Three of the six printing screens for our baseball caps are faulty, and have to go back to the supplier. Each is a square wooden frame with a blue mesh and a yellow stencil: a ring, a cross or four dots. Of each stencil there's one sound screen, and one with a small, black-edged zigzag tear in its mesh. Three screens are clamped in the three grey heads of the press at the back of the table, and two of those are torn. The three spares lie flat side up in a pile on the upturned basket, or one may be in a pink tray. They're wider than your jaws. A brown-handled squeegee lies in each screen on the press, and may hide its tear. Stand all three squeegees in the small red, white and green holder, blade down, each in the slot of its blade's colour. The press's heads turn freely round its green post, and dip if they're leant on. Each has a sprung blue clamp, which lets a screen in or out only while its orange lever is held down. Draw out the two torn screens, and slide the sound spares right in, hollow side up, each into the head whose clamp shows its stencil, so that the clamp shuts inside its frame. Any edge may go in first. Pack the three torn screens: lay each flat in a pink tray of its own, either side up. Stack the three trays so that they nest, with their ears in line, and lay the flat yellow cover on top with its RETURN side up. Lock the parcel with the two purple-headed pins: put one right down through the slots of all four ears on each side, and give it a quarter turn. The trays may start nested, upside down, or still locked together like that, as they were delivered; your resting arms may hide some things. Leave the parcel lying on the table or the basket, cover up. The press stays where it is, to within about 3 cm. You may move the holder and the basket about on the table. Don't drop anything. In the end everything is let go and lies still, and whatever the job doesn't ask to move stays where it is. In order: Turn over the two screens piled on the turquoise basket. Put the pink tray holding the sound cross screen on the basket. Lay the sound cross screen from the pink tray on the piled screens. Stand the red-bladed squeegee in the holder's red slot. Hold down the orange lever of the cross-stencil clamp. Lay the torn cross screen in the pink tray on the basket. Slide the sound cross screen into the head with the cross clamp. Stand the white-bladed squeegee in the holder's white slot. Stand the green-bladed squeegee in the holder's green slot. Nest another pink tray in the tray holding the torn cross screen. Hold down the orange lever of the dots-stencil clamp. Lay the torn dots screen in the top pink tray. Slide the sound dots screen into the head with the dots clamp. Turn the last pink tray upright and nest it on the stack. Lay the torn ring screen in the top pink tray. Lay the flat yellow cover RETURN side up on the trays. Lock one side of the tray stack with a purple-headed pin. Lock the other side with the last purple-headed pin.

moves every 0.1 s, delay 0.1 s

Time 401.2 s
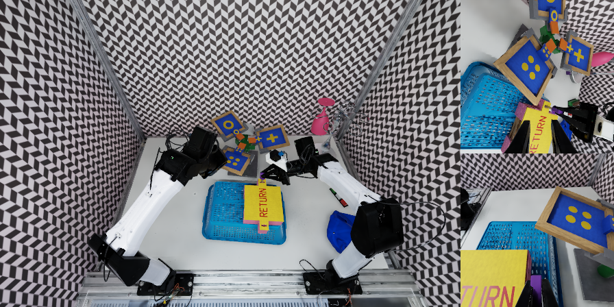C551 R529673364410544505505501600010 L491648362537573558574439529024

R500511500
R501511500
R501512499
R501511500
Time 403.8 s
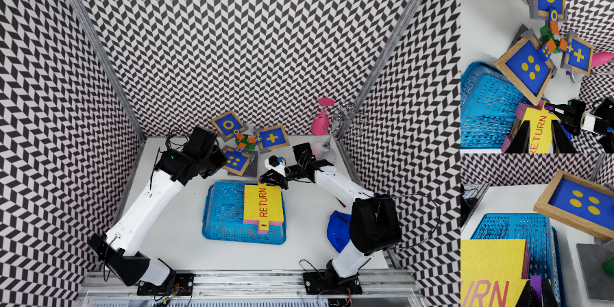C551 R529681364410544504506501600010 L491648362537573558574439529024

R501503500
R501503500
R501502500
R501502500
R501502500
R500502499
R500502499
R501502500
R501502500
hold
R499501499500503500491
R498501499500507500491
R499500499500513500491
R500499501501518499491
R500499503500521498491
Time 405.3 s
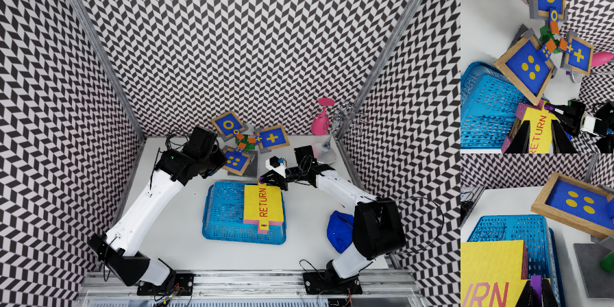C551 R529681364410542513514499599010 L491648362537573558574439529024

R500499503498522498491
R500500503497523499491
R500500503497523500491
R500500503498523500491
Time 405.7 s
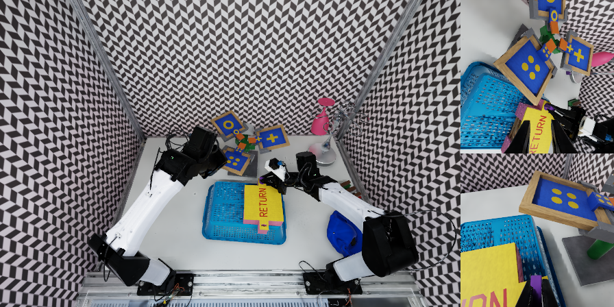C551 R529681364415543532534498594010 L491648362537573558574439529024

R500500503498523500491
R501500502498523500491
R501501501497523500491
R502501501497523501491
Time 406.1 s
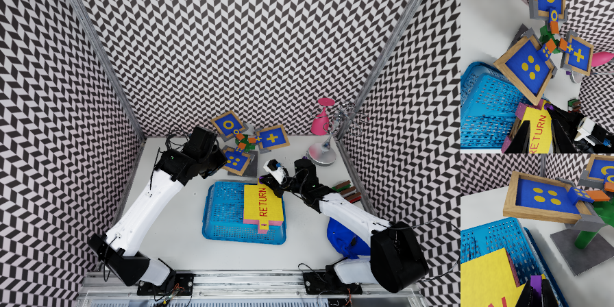C551 R529681364425544549554498584010 L491648362537573558574439529024

R502501501498522501491
R503501500498522501491
R503501499498522501491
R503501499498522501491
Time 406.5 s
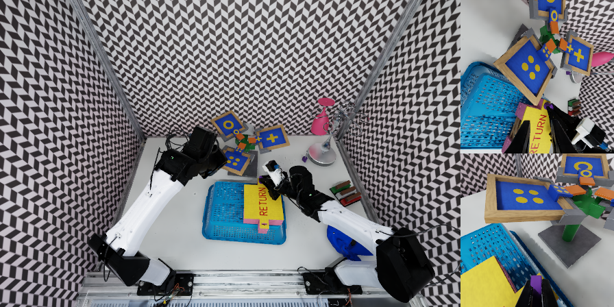C551 R529681365438544565571498570010 L491648362537573558574439529024

R503501499498521501491
R504501499498521501491
R504501498498521501491
R504501498499521501491
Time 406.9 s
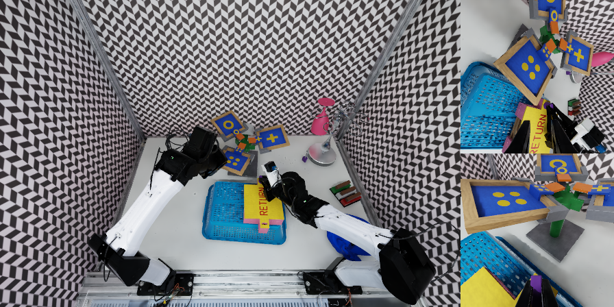C551 R529681365453543577585498553010 L491648362537573558574439529024

R504501498499521500491
R504501499498522501491
R504501499498522501491
R504501499498521501491
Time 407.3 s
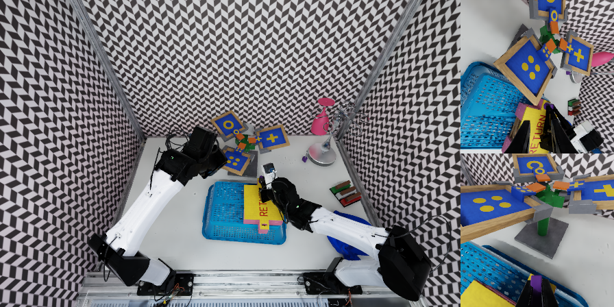C551 R530681365471542586594497533010 L491648362537573558574439529024

R504501499498521501491
R504501499498520501491
R503501498498520501491
R502501497498520501491
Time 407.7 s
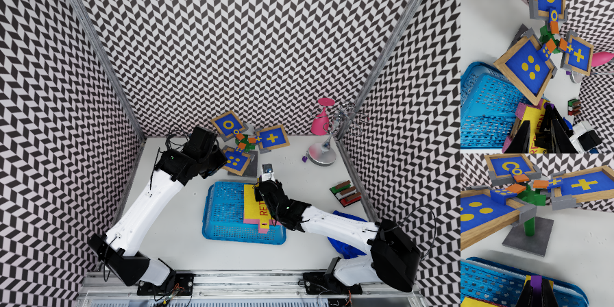C551 R530681366490542590599498512010 L491648362537573558574439529024

R502501497498520501491
R502501497498517501491
R502501497498513502491
R501501497498507502491
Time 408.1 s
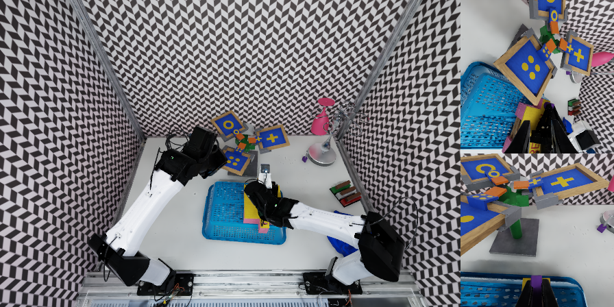C551 R531681366508541591600497492010 L491648362537573558574439529024

R501501497497503502491
R500501498
R499500498
R498501498
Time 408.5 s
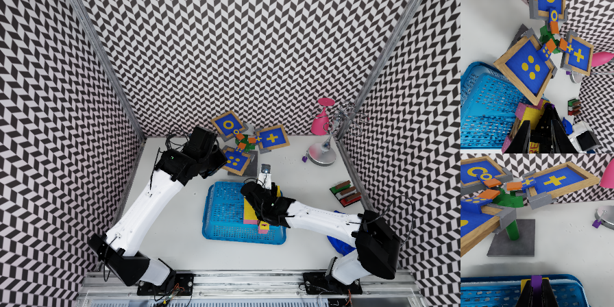C551 R531681365511542590599499488010 L491648362537573558574439529024

R498501498
R498501499
R497501499
R497501499
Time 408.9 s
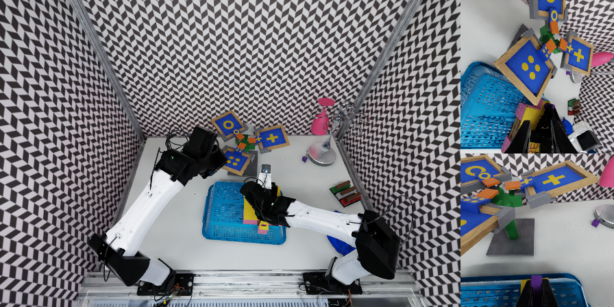C551 R531681365512542590599499488010 L491648362537573558574439529024

R498500499
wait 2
R498500500
R498500500
R498500500
R498500499
R498500499
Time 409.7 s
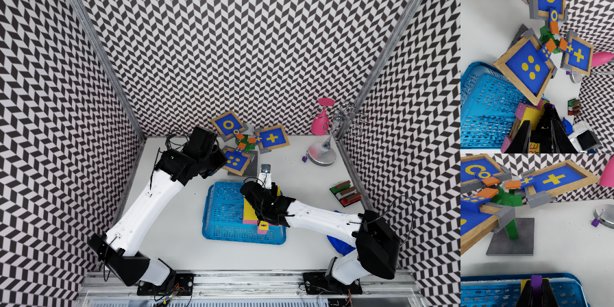C551 R531681365511543590599499488010 L491648362537573558574439529024

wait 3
R499500500500500500525
R499500500500500500525
R499498501501500501519
R500493503504502502500
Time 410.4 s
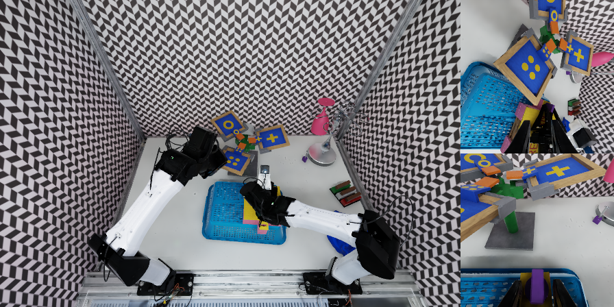C551 R531683364510546588599496491033 L491648362537573558574439529024

R500493503504502502500
R500493503504502502500
R499487501504502502500
R499481499504502502500
R499472497504502502500
R499462495504502503500
R501459495504503503500
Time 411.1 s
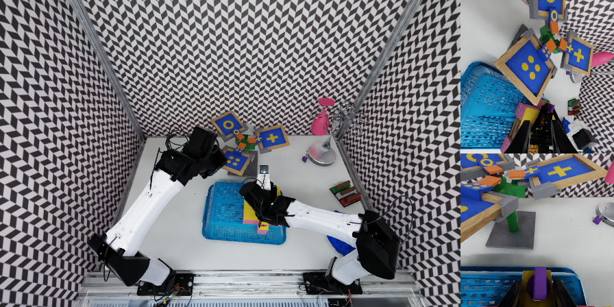C551 R530682363509547588600494492033 L491648362537573558574439529024

R503459495505503504500
R506465495505504503500
R507470496505504503500
R511473497505505503500
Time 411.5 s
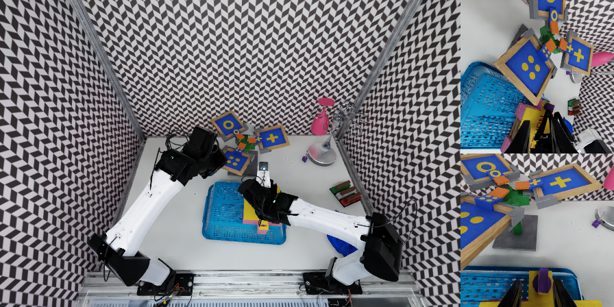C551 R529676362509547588600494493033 L491648362537573558574439529024

R514474497505505503500
R527475498505507504500
R538476499505508504500
R547484505504509504500
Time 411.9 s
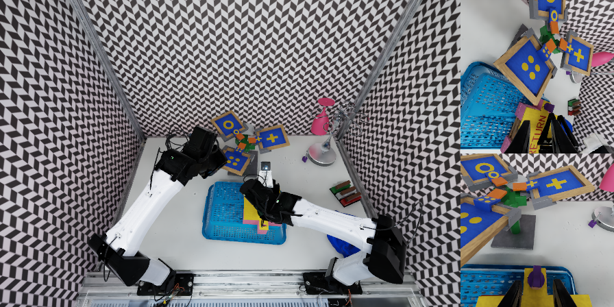C551 R533672360509547588600496492033 L491648362537573558574439529024

R551494512503509503500
R548501517502508502500
R529498513502504503500
R524496515503503504500
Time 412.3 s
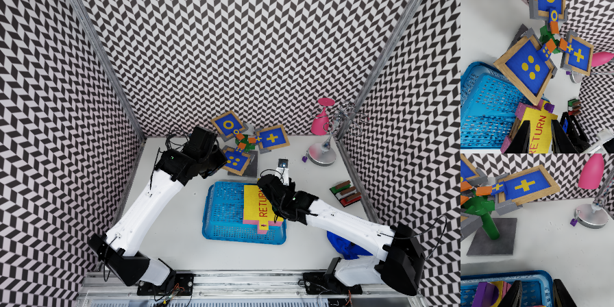C551 R549675364518549585598494482033 L491648362537573558574439529024

R525496519504503505500
R534500524504504504500
R526496519504503504500
R521495521505502504507
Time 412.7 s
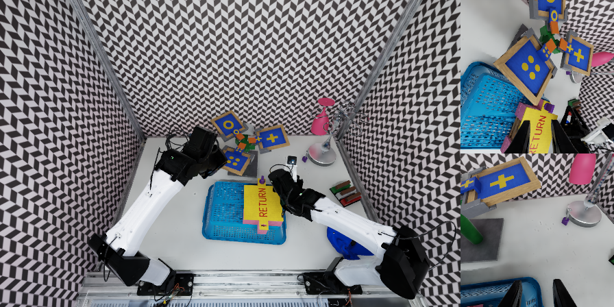C551 R559680369522551583597494478033 L491648362537573558574439529024

R521495524506502504507
R527500528505503504500
R522500523504503503500
R518503525504502503500
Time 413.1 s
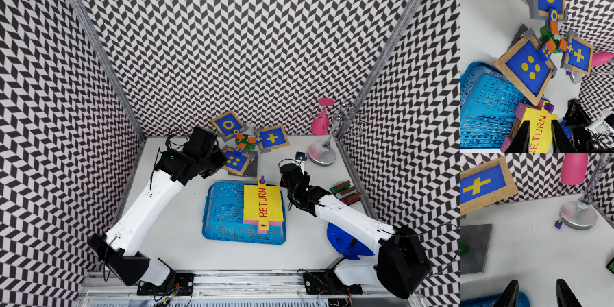C551 R567682376524551583597496474039 L491648362537573558574439529024

R518505528504502503500
R525508532503503502500
R520503525504503502500
R517501526505502502500
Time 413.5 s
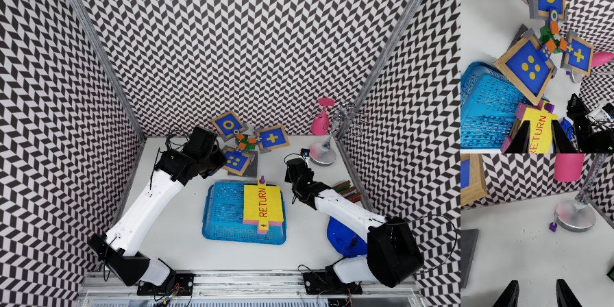C551 R574687383526553581596496471039 L491648362537573558574439529024

R517500531505502502500
R524505537505503502500
R518499531505503502500
R515493533507502503500
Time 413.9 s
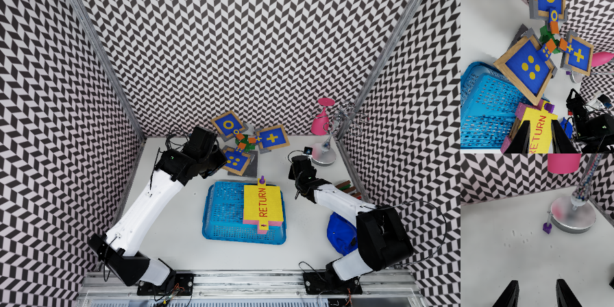C551 R581695389528556578595495469039 L491648362537573558574439529024

R514490538509502503500
R519495544508503503500
R517495534507503502500
R512495532507502501500
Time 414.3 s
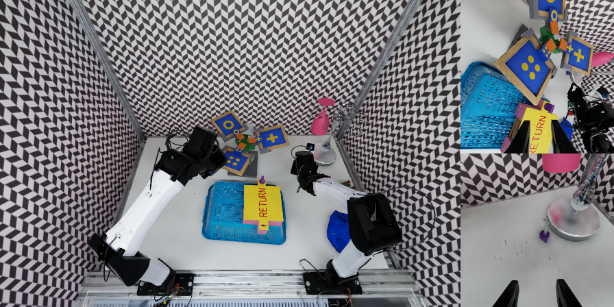C551 R586699398529556577594497467039 L491648362537573558574439529024

R509493531508502501500
R509493533508502501500
R511494530507503501500
R510492525507502501500
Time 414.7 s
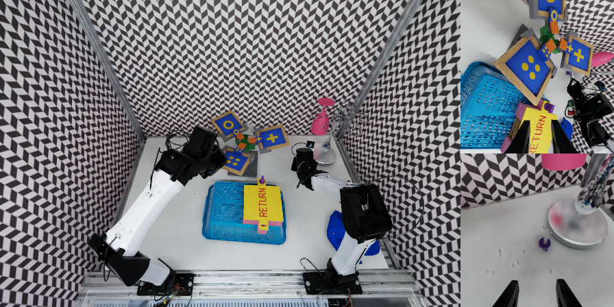C551 R588703404530556577594497466039 L491648362537573558574439529024

R508489522507502501500
R508489518507502501500
R508490516507502501500
R509491515506502501500
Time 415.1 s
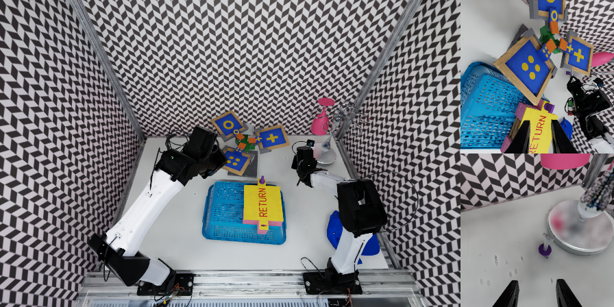C551 R589704407530556577594497466039 L491648362537573558574439529024

R509492515506502501500
R509491515506502500500
R508491514507502500500
R507488513507502500500
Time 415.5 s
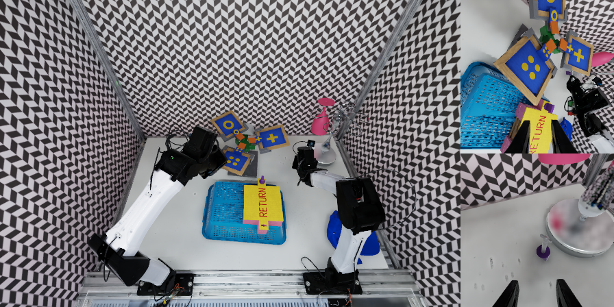C551 R590707409530556577594497466039 L491648362537573558574439529024

R506486512507502501500
R505486511506502501500
R505486511506502501500
R505486510506502500500
R505486510506502500500
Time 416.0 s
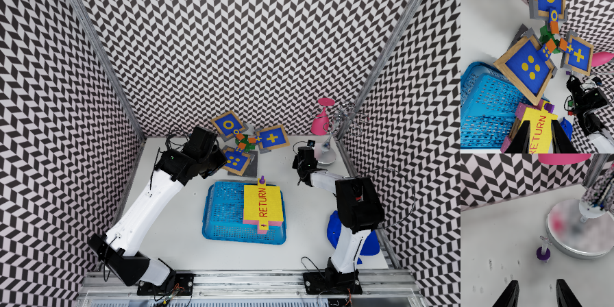C551 R591706410530555578594498466039 L491648362537573558574439529024

R505488508505502500500
R504492506504501500500
R502496503
hold
